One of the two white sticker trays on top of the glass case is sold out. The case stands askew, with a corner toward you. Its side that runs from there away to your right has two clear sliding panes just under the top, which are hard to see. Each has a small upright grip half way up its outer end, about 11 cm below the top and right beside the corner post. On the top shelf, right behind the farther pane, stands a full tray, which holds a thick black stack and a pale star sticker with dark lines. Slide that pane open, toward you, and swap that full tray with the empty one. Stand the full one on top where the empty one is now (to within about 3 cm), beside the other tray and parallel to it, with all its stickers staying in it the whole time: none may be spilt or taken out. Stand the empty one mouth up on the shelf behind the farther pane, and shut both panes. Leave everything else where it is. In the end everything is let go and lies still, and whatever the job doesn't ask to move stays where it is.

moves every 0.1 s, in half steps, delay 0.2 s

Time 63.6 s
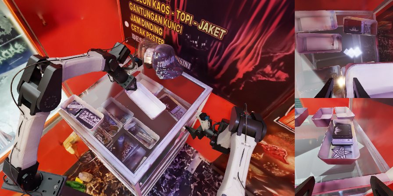C557 R563726358438535570575501566091 L486673379543590511566477429034

R502504500
hold
hold
hold
hold
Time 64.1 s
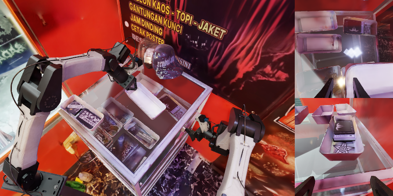C557 R563727358438535570575502566091 L486673379543589512566477428034

R491504507502500500500 L490478497
R482508514504502500500 L477454493
R473508523 L458420487500500500540
R463508525 L444394487504498498540
R467502528 L414390476506490499537
R475500527 L385404464506480503520
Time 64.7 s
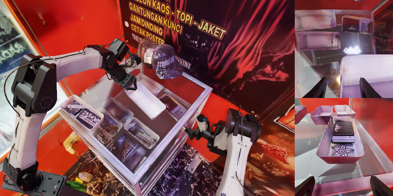C557 R560729361438534571575500566091 L483662376543590511566477429073

R479500525 L363426448503474510509
R479502523 L358438443501470512500
R477502523 L358442441500466514500
R477502523 L358442443500464514500
R477502525500502500500 L360440444502464514500
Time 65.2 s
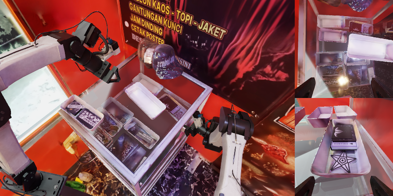C557 R555728366438534571575500566091 L458635366539588527578485439092

R477502525 L359442447501464512500
R475502525498504500500 L361444446499464512500
R475500527 L362446446499464512500
R475496529 L367444448499466512500
R476492531 L367434454503466512500
